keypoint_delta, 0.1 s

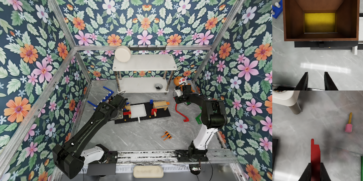R 380 856 580, -11 87 49, 97 -2 26, 15. L -139 704 349, -7 92 38, 99 2 13, 29. Camera 908, 0 78 63, 100 0 0

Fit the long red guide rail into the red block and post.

R481464485507488521476486518 L500490483525502488516509490
